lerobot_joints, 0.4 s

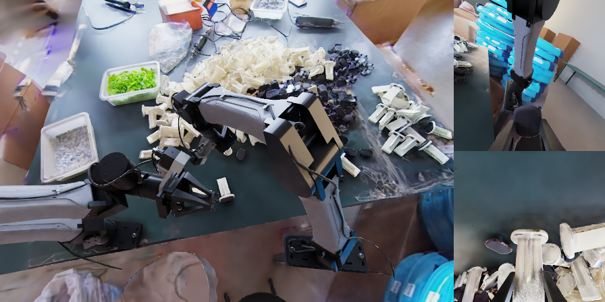R joints 52 123 100 -67 22 -84, 301 -21 67, 28 -22 -93, 69 72 3, 29. L joints -59 64 13 53 41 -28, 67 -8 205, -17 -99 0, -88 15 45, 27. Camera -44 -80 628, 48 8 -87, 8 -100 -5
{"right_j1.pos": 52.2, "right_j2.pos": 122.7, "right_j3.pos": 100.5, "right_j4.pos": -67.4, "right_j5.pos": 21.9, "right_j6.pos": -84.2, "right_grip.pos": 32, "left_j1.pos": -59.2, "left_j2.pos": 63.8, "left_j3.pos": 13.0, "left_j4.pos": 52.6, "left_j5.pos": 40.7, "left_j6.pos": -27.7, "left_grip.pos": 29}

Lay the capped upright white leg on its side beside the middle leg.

{"right_j1.pos": 43.9, "right_j2.pos": 107.1, "right_j3.pos": 88.3, "right_j4.pos": -61.4, "right_j5.pos": 1.3, "right_j6.pos": -85.9, "right_grip.pos": 20, "left_j1.pos": -59.2, "left_j2.pos": 63.8, "left_j3.pos": 13.0, "left_j4.pos": 52.6, "left_j5.pos": 40.7, "left_j6.pos": -27.7, "left_grip.pos": 24}
